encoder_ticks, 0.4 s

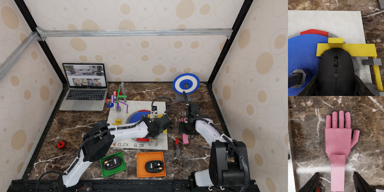R joints 2 82 47 -38 2 5, 289 -304 61, 29 -2 -96, -8 -100 0, 59. L joints -61 132 102 -34 -34 -50, 339 -116 57, 66 -4 -75, -5 -100 1, 61. Camera -135 -54 879, 65 0 -76, -1 -100 0
2068,2980,2587,1618,2073,2101,59,1351,3545,3204,1663,1659,1477,61

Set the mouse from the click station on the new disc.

2068,2980,2587,1618,2073,2101,60,1352,3545,3210,1650,1668,1474,76
